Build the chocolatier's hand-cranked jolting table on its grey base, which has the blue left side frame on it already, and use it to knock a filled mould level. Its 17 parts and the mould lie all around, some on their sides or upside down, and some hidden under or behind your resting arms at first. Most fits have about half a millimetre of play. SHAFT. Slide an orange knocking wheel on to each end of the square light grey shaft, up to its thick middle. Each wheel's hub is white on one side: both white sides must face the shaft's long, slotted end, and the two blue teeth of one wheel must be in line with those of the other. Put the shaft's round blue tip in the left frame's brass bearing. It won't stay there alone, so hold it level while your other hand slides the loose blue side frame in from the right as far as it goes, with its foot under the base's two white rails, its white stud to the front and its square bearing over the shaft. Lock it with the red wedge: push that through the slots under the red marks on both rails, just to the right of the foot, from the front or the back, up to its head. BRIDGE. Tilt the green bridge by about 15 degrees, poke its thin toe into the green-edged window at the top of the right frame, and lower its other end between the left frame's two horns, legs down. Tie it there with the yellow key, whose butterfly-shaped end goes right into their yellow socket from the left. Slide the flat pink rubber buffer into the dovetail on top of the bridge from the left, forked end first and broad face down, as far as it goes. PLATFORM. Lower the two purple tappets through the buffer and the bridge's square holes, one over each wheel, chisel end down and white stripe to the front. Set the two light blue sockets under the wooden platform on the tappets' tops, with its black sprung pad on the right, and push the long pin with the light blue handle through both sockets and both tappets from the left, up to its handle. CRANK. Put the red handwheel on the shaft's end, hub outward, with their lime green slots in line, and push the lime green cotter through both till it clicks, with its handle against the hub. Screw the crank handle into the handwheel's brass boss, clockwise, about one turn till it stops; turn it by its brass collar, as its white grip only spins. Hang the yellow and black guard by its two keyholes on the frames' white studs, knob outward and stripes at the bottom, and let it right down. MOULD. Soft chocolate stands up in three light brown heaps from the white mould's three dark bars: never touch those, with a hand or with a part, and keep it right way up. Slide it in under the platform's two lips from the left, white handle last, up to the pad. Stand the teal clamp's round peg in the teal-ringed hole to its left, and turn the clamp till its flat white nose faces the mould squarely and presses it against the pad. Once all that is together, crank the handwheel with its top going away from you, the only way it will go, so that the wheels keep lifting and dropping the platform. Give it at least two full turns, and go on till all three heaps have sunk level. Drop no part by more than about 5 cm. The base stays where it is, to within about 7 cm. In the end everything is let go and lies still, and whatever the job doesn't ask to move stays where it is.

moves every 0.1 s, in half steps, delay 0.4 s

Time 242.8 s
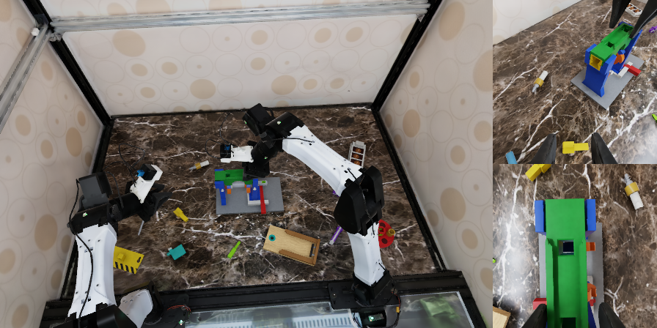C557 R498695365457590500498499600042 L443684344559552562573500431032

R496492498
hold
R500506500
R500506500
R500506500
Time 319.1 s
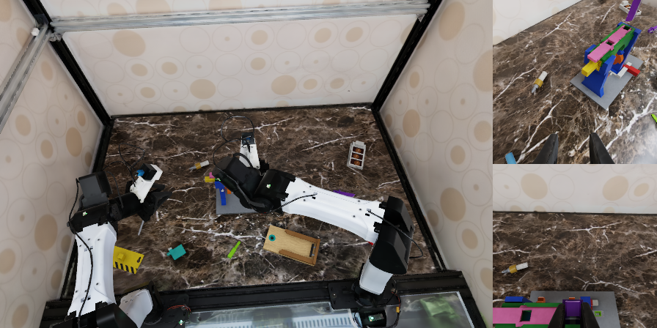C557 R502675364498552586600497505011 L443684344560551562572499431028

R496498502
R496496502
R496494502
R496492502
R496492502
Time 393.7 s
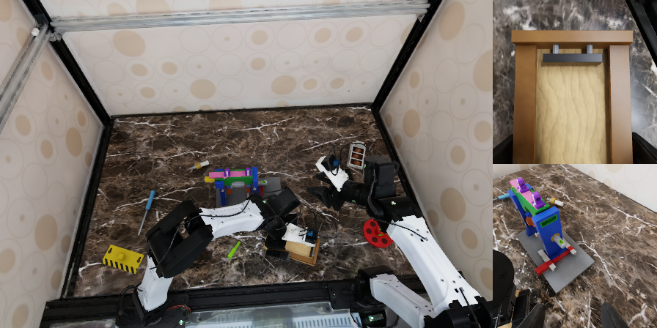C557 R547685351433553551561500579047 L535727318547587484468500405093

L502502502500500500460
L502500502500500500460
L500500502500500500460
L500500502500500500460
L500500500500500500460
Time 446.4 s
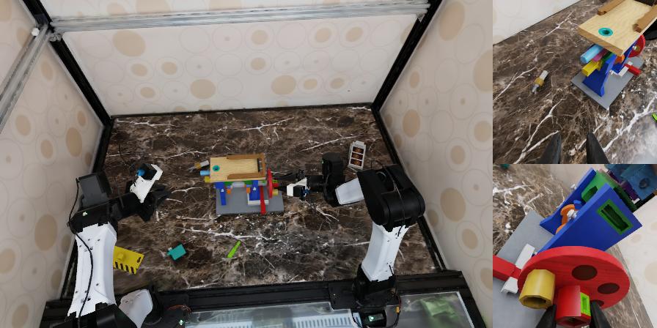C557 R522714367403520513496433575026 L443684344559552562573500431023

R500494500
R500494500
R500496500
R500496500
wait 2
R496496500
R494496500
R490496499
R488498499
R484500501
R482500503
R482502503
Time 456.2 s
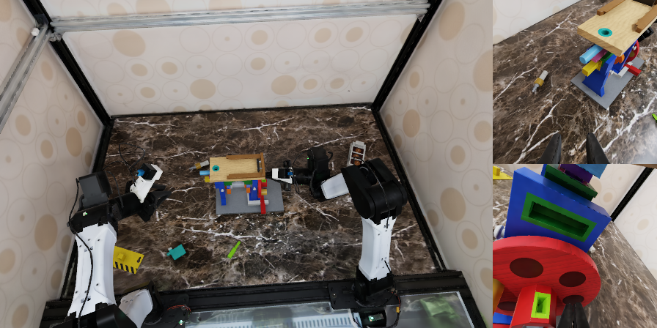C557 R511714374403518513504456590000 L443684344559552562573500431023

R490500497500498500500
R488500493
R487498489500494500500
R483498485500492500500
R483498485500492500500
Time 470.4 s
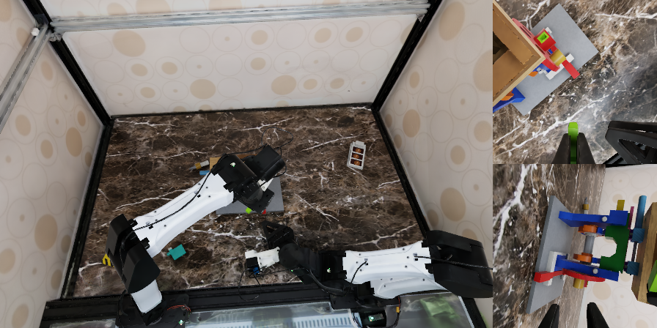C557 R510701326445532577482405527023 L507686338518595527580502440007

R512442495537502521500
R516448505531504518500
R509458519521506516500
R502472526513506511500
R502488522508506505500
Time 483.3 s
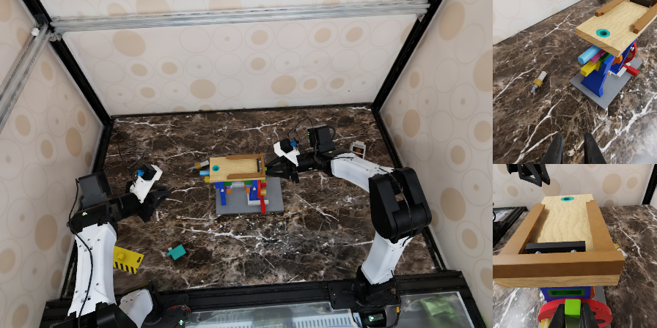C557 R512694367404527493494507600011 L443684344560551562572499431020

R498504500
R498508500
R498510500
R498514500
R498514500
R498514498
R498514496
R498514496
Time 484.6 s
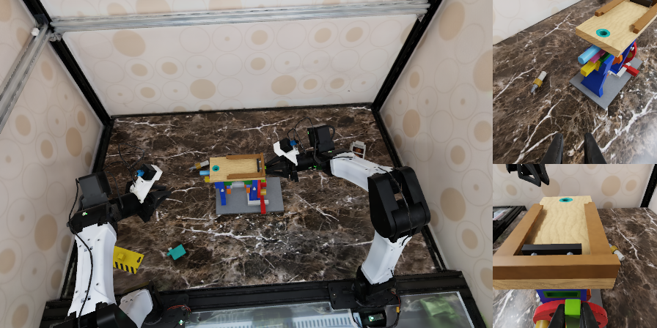C557 R512695368404526493494504600011 L443684344560551562572499431020

R500506500
hold
hold
hold
R500504498
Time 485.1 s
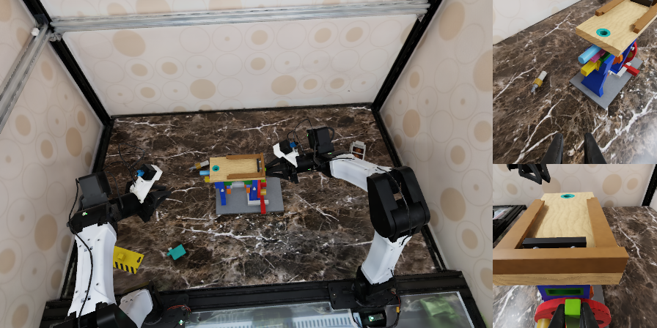C557 R512696367404526493494505600011 L443684344560551562572499431020

R500504498
R500508498
R500508500
R500514502
R500518502
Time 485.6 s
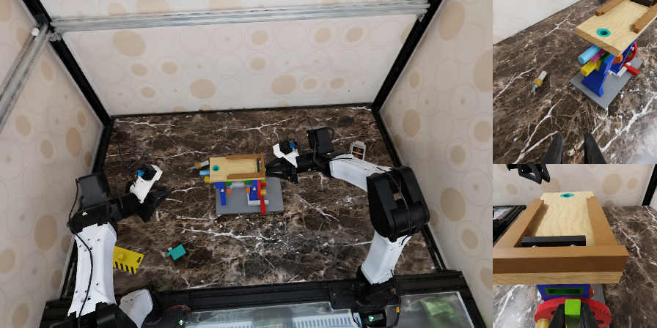C557 R512697367404527493494506600011 L443684344560551562572499431020

R500514502
R500514502
R500512502
R500512502
R500514500
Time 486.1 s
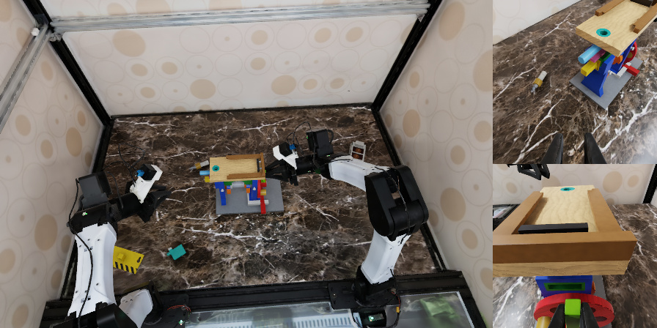C557 R512699367404527492494506600011 L443684344560551562572499431020

R500516500
R500516500
R500520500
R500520500
R500514500
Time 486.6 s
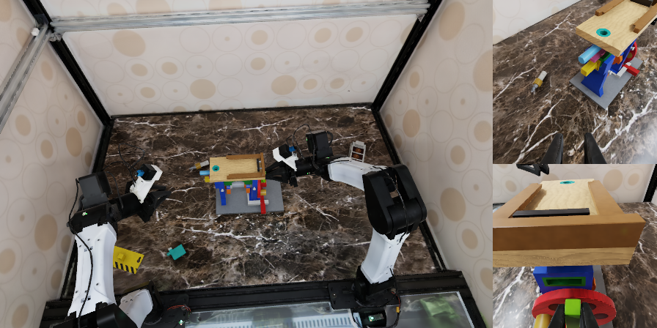C557 R512701367404526493494505600011 L443684344560551562572499431020

R500512502
R500510502
R500508502
R500506500
R500506500
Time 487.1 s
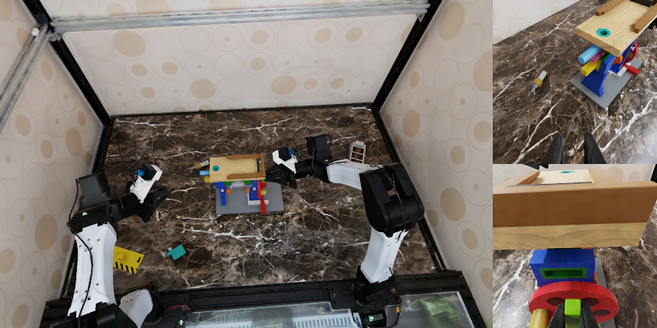C557 R512704367404527493494506600011 L443684344560551562572499431020

R500506500
R500506500
R500506500
R500506500
R500504500
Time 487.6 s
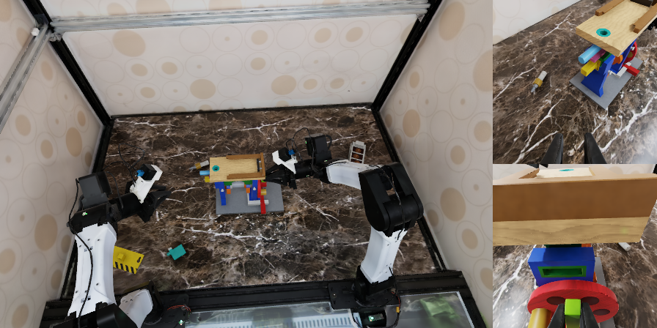C557 R512704367404526493494505600011 L443684344560551562572499431020

R500504500
R500504500
R500504500
R500504500
R500504500
R500504500
R500504500
R500504500
R500504500
R500504500
R500504500498502500514
R500504500498502500511
R508502501498502500509
R516484505
R526472508
R530470506504498504500
R533464508506498504500
R530460508508498507500
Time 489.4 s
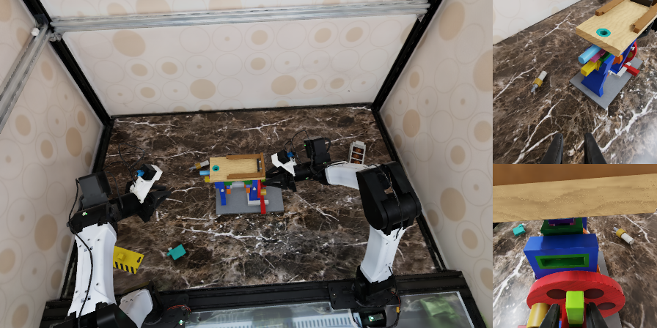C557 R512708366404528493495508600022 L443684344560551562572499431020

R526456504509496509500
R524454504509496509500
R524450504509496511500
R520446505511496511500
R514448505511496513500
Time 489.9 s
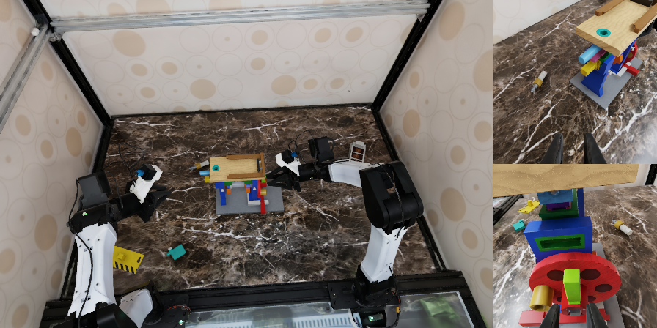C557 R517710366405531493496511599022 L443684344560551562572499431020

R510446505511496513500
R506446506511496513500
R506446506511496513500
R505446508511496511500
R505446508511496511500
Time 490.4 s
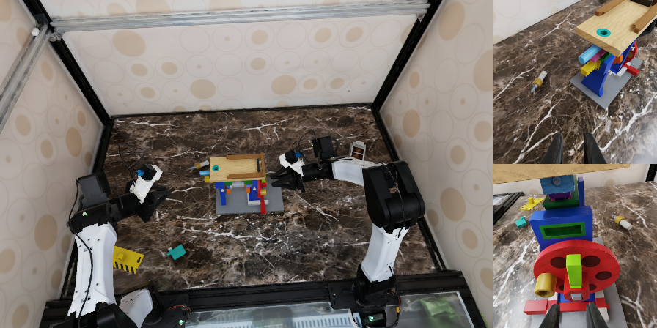C557 R519710366405531493496512599022 L443684344560551562572499431020

R506452506511498511500
R504466500507498509500
R500482498
hold
R500504500
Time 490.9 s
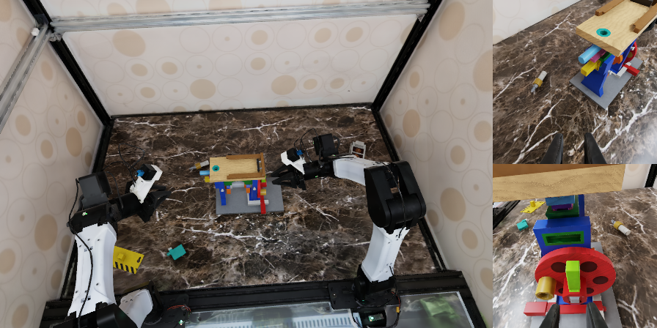C557 R520705367404528493495508600022 L443684344560551562572499431020

R500506500
R500506502
R500506502
R500504502
R500506502
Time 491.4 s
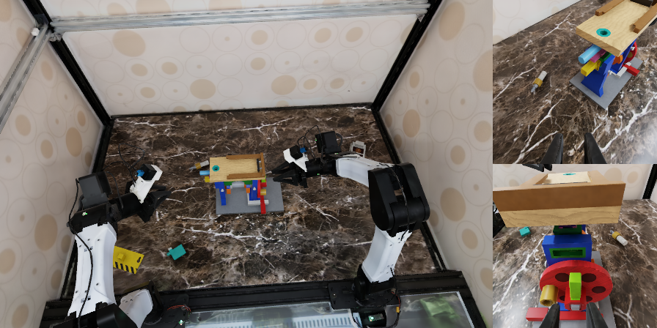C557 R520702367404526492494506600022 L443684344560551562572499431020

R500506500
R500506500
R500506500
R500506500
R500506498
R500506498
R500506498
R500506498
R500504500
R500504500
hold
L496502526500504504500
L493504550497510508500
L491510576495514512500
L492514586499518514500
L496518584501520516500
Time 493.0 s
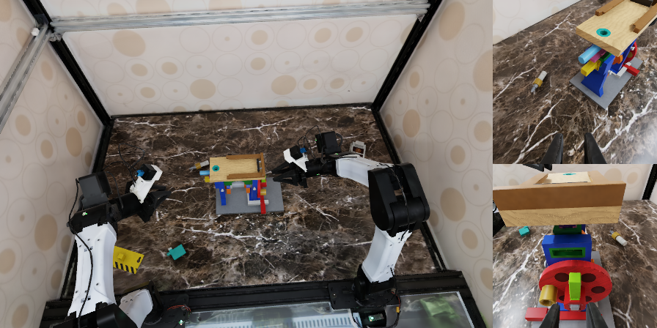C557 R520702367404526492494506600022 L443684344560552561572498431020

L498512556503516512500
L500518556503516512512
L502524558503518512512
L505536575499520514507
L504530550499516510500
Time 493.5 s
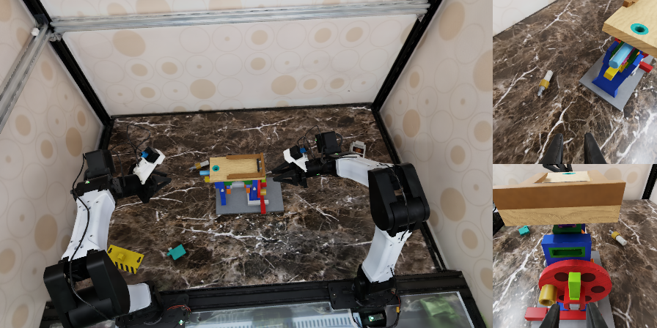C557 R520703367404526492494506600022 L440689360562558552566496425020

L507536545499516510511
L509540545499516510511
L512552561497518512506
L511544543497514508500
L511548537497516508508
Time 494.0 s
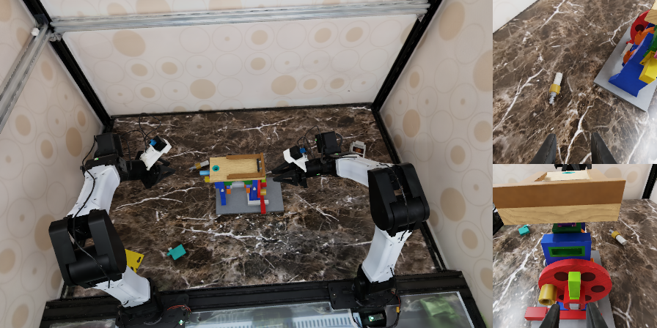C557 R520703367404526492494506600022 L440695371563562546560499420036

L513550539499516508508
L514560551499518510505
L516554535497516508500
L516548527497514508500
L514538523500512506500
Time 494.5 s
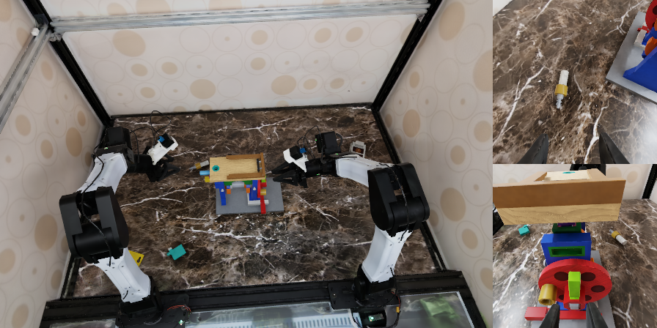C557 R520703367404526492494506600022 L440704381564566540553500415049

L516538523500512506500
L517540517498512504500
L515536513498510504500
L515528513498508504500
L513520509500506502500
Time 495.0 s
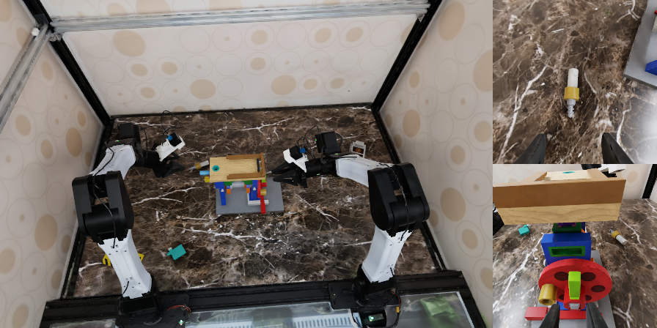C557 R520703367404526492494506600022 L442714387564569534547500411049

L516516507
L516518505
L520520505
L522524506
L520524503
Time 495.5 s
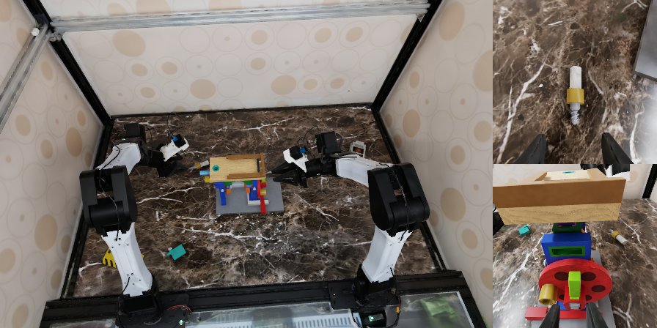C557 R520703367404526492494506600022 L443719389564570531544500410049

L516522501
L510518499
L510516497
L510516497
L510516495
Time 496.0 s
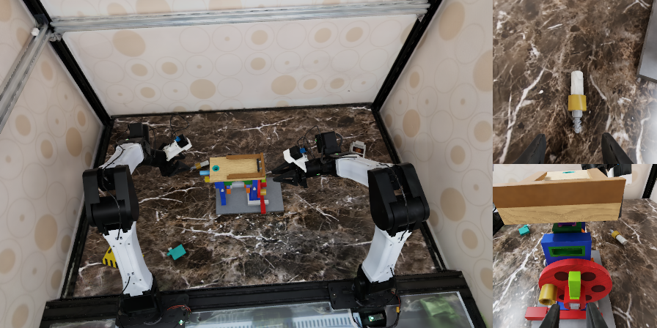C557 R520703367404526492494506600022 L445720391564570532543502410049

L508514495
L504510496
L502506496
L500504496
L500502498
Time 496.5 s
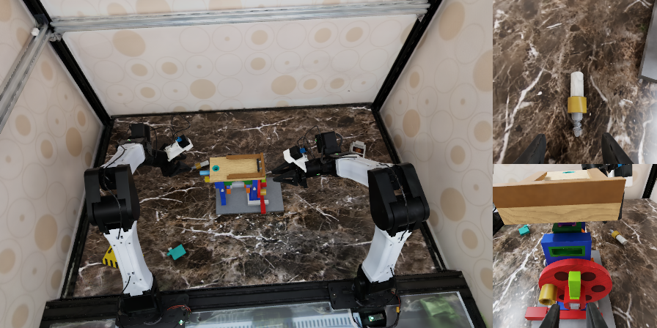C557 R520703367404526492494506600022 L446721391564570531542501409049

hold
hold
hold
L514516505
L529532512500502500500
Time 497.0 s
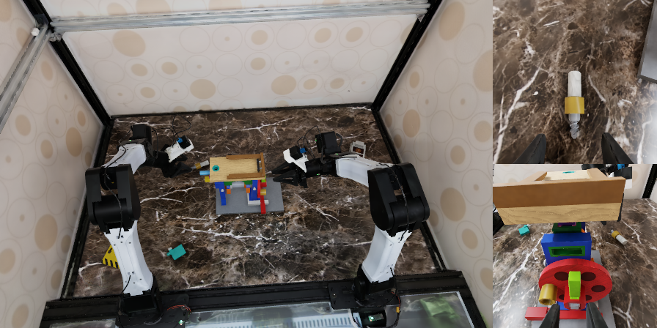C557 R520703367404526492494506600022 L447722391564571530542500409049

L535540514
L535540516
L523526516
L513514517
L507508515
L505506510
L504504506
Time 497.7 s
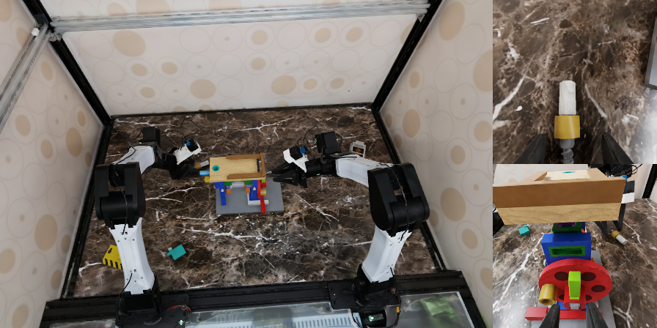C557 R520703367404526492494506600022 L453729392565571528541499409049

L502502504
hold
hold
hold
hold
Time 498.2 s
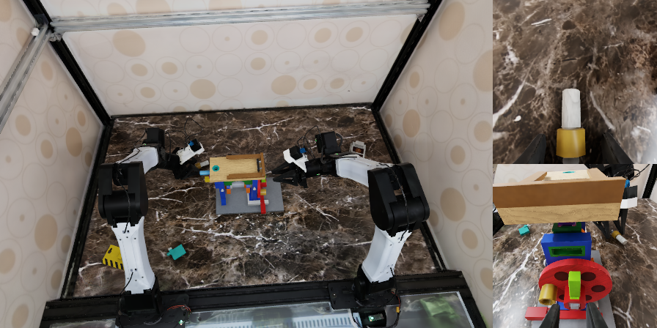C557 R520703367404526492494506600022 L454730393564571529541500409049

L500502500500500500460
L500502500498500500460
L500500500498500500468
L500500500498500500480
L500500500500500500480
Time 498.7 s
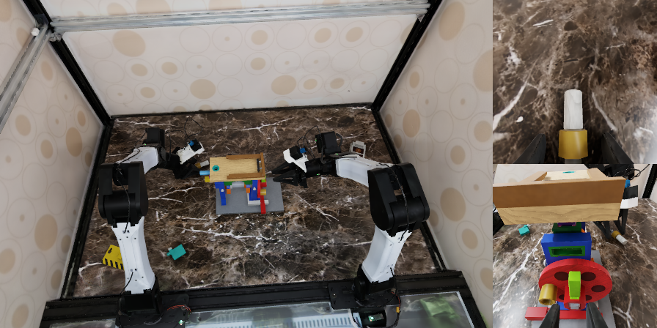C557 R520703367404526492494506600022 L454730394564571530542500409032

L500500500500500500480
L500492500
L500484500
L500468500
L500454500
L500438502
L500424504
L500428506
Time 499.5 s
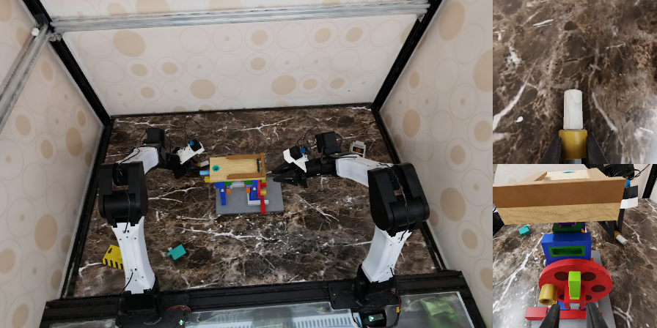C557 R520703367404526492494506600022 L454730394564571529542500409021

L500434506508500501490
L499440508510500501490
L499444508510500501490
L499444510512500501490
L499444512512500501490
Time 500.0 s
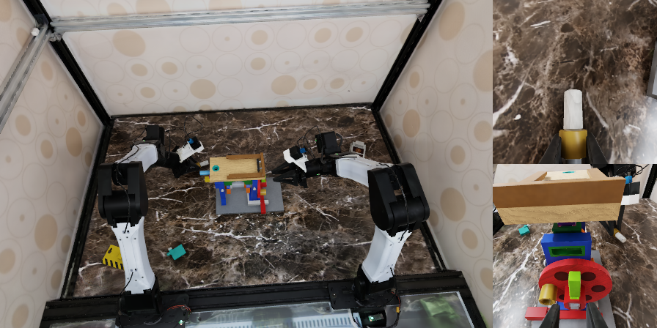C557 R520703367404526492494506600022 L454727392564572526542495409021

L499448514512502501490
L501466510510502501490
L502490502
L502508494
L502512494
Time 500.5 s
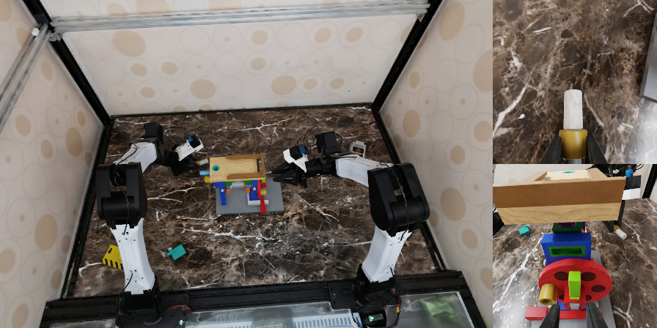C557 R520703367404526492494506600022 L454721394564571529542500409021

L500512494
L500512494
L500512494
L500510496
L500506498
L500504500
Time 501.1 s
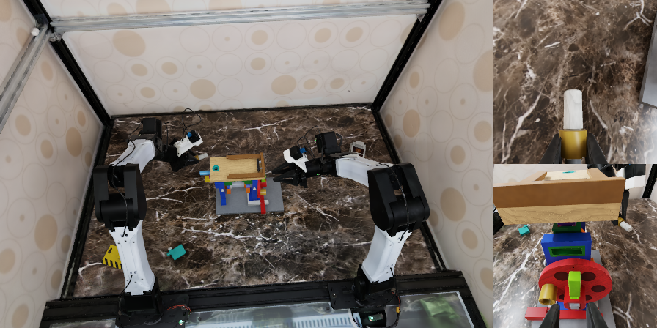C557 R520703367404526492494506600022 L454719394564571530542501409021

L500504500
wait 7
L516478503502500496490
L534452504505502492490
L560408504511504487490
L582366504517506481490
L588332502522508475490
L584318500524508474490
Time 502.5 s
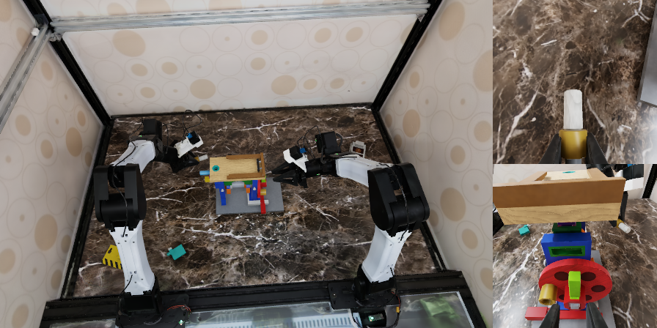C557 R520703367404526492494506600022 L455720394564571529541500409021

L581318492522508471490
L580328478518508473490
L581332462514512473490
L581328456514512473490
R501490490512498501500 L578322443514514471490
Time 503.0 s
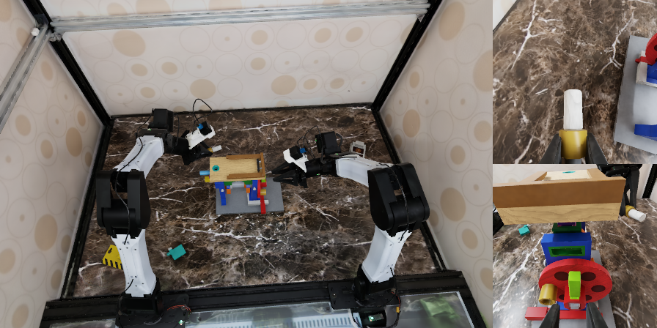C557 R520703367404526492494506600022 L471699393573561531535505407021

R503482480524496504500 L575322433512516471490
R509464457552494508500 L572324417512518471490
R514446439575492511500 L571326407510520471490
R515428427601490513500 L564346384506520474490
R517426427615488516500 L559362370502520478490
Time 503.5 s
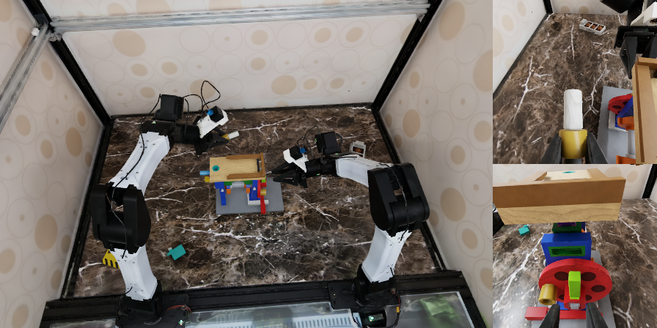C557 R520703366404526492494505600022 L487673385583548528527509404021

R519438423619488514506 L540440364492514493490
R520450421621490514506 L521516367481508507490
R514460419621490514507 L498590384475502520490
R510466420623490515500 L485624405474496530490
R466476437615484516506 L472628414480494535490
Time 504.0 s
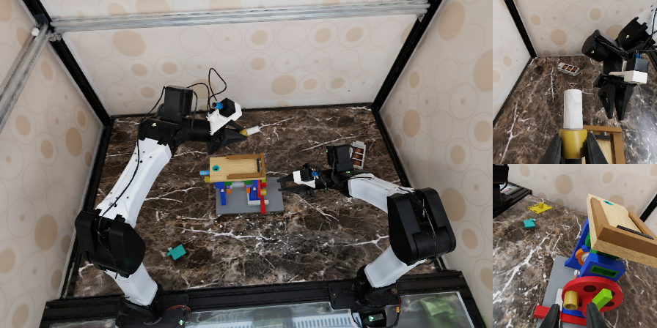C557 R524694351402521498489457590024 L500649364592535519515512402021

R429482453609478518500 L468620416488494535490
R404488467591476518500 L462608413494498534490
R403490477575482521500 L458602415496500534490
R425484487559492520500 L462578435498500528490
R442478492547496519500 L467560452500500524490
